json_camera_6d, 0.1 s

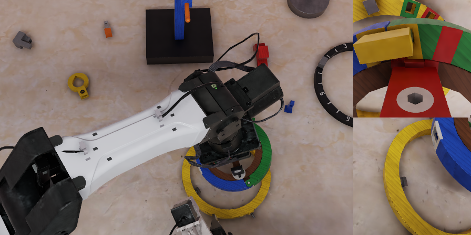R 55 194 763, -1 -45 89, 90 -40 -19, 30. L 103 68 777, 26 39 88, 94 -31 -14, 12. Camera 845, 0 -39 -92
{"right": {"position": [0.055, 0.194, 0.763], "rotation": [-0.443, -0.800, -0.405, 0.896, -0.399, -0.193], "gripper": 0.030}, "left": {"position": [0.103, 0.068, 0.777], "rotation": [-0.214, -0.870, 0.445, 0.941, -0.305, -0.144], "gripper": 0.012}}

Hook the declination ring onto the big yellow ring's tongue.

{"right": {"position": [0.055, 0.194, 0.762], "rotation": [-0.440, -0.802, -0.404, 0.898, -0.399, -0.187], "gripper": 0.031}, "left": {"position": [0.104, 0.078, 0.787], "rotation": [-0.282, -0.879, 0.384, 0.932, -0.346, -0.108], "gripper": 0.000}}
